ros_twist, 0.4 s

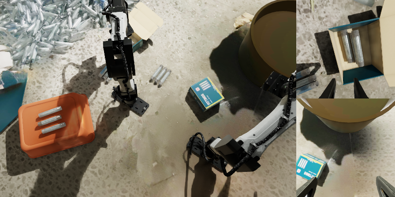R 279 -277 309, 50 -2 -87, 0 -100 2, 94. L 221 433 115, 16 19 -97, 92 -39 8, 30. Camera -217 -36 983, 27 19 -95, 58 -82 0

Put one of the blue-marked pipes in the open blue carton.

right_twist: {linear: {x: 0.000, y: 0.000, z: 0.000}, angular: {x: 0.00, y: 0.00, z: 0.00}}
right_gripper: {position: 0.094}
left_twist: {linear: {x: -0.199, y: 0.008, z: 0.003}, angular: {x: 0.49, y: 0.38, z: -1.06}}
left_gripper: {position: 0.030}
